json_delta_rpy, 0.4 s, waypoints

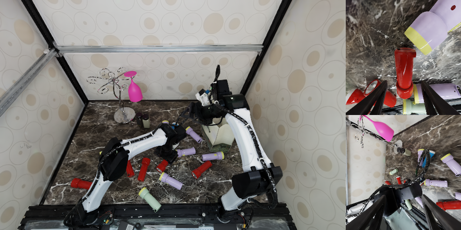R 331 -144 320, 29 67 -68, 11 -73 -67, 72. L 253 -32 53, -6 7 -100, -59 -81 -2, 69. Camera -120 -59 878, 64 -2 -77, -1 -100 1

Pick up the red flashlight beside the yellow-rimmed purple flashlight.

{"right": {"position": {"x": 0.4, "y": 0.3, "z": -0.1}, "rotation": {"roll": -0.4, "pitch": 0.0, "yaw": -0.4}, "grip": 0.75}, "left": {"position": {"x": 4.7, "y": -5.8, "z": -34.0}, "rotation": {"roll": -2.6, "pitch": -2.0, "yaw": 1.4}}}
